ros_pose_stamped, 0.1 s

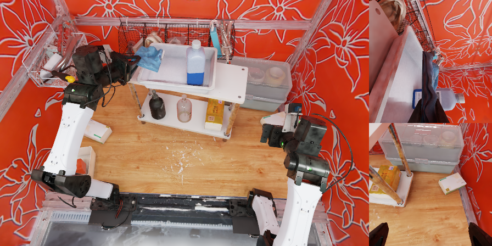R 207 -332 338, 82 -7 -57, -8 -100 0, 94. L 389 176 467, 82 -54 -19, 4 -28 96, 14. Camera -173 -21 932, 55 3 -84, 5 -100 0
right_pose: {position: {x: 0.2068, y: -0.3321, z: 0.3379}, orientation: {x: 0.885, y: -0.035, z: 0.464, w: 0.021}}
right_gripper: {position: 0.0939}
left_pose: {position: {x: 0.3893, y: 0.1759, z: 0.4667}, orientation: {x: 0.716, y: 0.289, z: 0.359, w: 0.525}}
left_gripper: {position: 0.0139}

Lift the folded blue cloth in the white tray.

right_gripper: {position: 0.0937}
left_pose: {position: {x: 0.3255, y: 0.1865, z: 0.4695}, orientation: {x: 0.694, y: 0.332, z: 0.307, w: 0.561}}
left_gripper: {position: 0.0000}
